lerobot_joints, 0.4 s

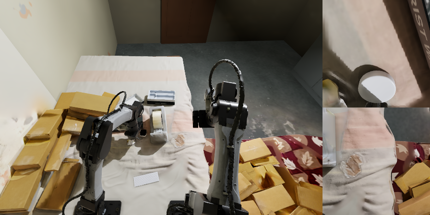R joints -12 77 99 -83 -5 -12, 276 -256 310, 49 -1 -87, 0 -100 2, 93. L joints -19 121 86 -56 0 -91, 368 81 13, -1 -1 -100, 95 -32 0, 10. Camera -94 -64 849, 63 -1 -78, 0 -100 1
{"right_j1.pos": -12.4, "right_j2.pos": 76.7, "right_j3.pos": 98.8, "right_j4.pos": -83.2, "right_j5.pos": -5.2, "right_j6.pos": -11.7, "right_grip.pos": 100, "left_j1.pos": -19.2, "left_j2.pos": 120.5, "left_j3.pos": 86.3, "left_j4.pos": -56.0, "left_j5.pos": 0.4, "left_j6.pos": -90.8, "left_grip.pos": 10}

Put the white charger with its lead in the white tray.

{"right_j1.pos": -12.4, "right_j2.pos": 76.7, "right_j3.pos": 98.8, "right_j4.pos": -83.2, "right_j5.pos": -5.2, "right_j6.pos": -11.7, "right_grip.pos": 100, "left_j1.pos": -18.9, "left_j2.pos": 117.9, "left_j3.pos": 90.2, "left_j4.pos": -63.1, "left_j5.pos": 0.0, "left_j6.pos": -89.6, "left_grip.pos": 5}
